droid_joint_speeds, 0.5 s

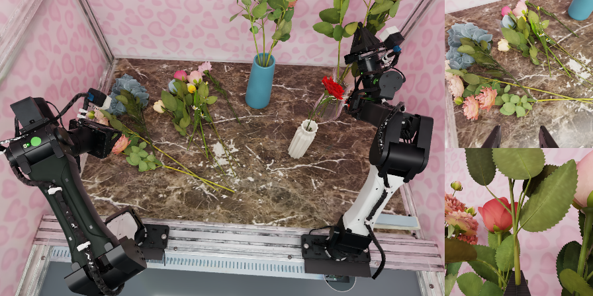R joints -10 120 76 81 -30 19, 546 -316 356, 77 36 53, 42 -91 1, 0. L joints 37 55 71 -78 36 47, 208 334 280, 66 -24 -72, -34 -94 0, 36. Camera -122 28 871, 46 3 -89, 6 -100 0

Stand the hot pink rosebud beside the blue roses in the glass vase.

[0.00, 0.03, -0.03, 0.02, 0.00, -0.02, 1.00, 0.00, 0.00, 0.00, 0.00, 0.00, 0.00, 0.60]
